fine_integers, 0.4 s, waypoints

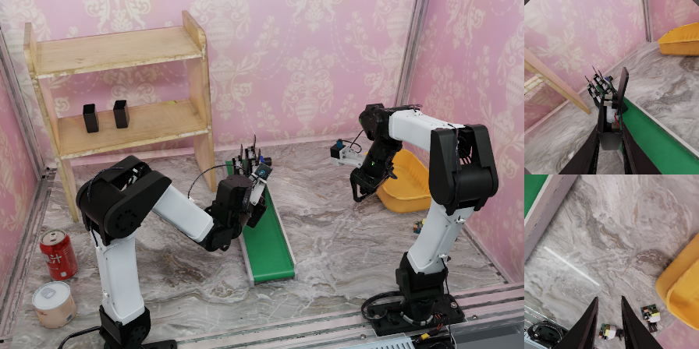R 281 -274 127, 21 14 -97, 62 -78 2, 32. L 319 -1 143, 88 -39 -25, -47 -77 -43, 28. Camera -587 152 852, 80 -16 -58, -20 -98 0
28092,-27380,12678,-28786,-10147,-3883,3168,31903,-124,14297,-22324,10488,-19055,2793

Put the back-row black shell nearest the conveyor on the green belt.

26328,-33519,11579,-28148,-12245,-4361,3100,33155,380,12967,-24171,4179,-19438,2154
